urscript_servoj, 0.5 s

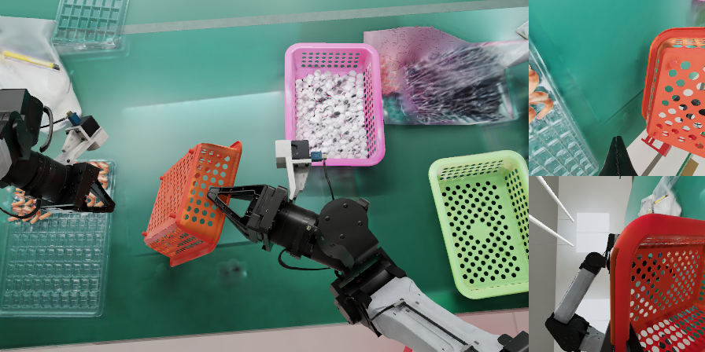R joints 38 93 44 46 -29 87, 317 35 231, 39 92 -4, -1 -4 -100, 8. L joints 2 116 86 -69 37 15, 347 219 85, -11 -61 -79, -14 -77 62, 0. Camera 52 -31 1037, 34 1 -94, 2 -100 0
servoj([0.6558, 1.6287, 0.7692, 0.8079, -0.5140, 1.5263]) # right
rq_move(232) # right
servoj([0.0292, 2.0212, 1.4959, -1.2044, 0.6499, 0.2617]) # left
rq_move(255) # left

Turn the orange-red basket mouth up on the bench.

servoj([0.6551, 1.5343, 0.8642, 0.4733, -0.5116, 1.4111]) # right
rq_move(249) # right
servoj([0.0500, 1.9049, 1.4815, -1.2380, 0.5957, 0.2488]) # left
rq_move(120) # left
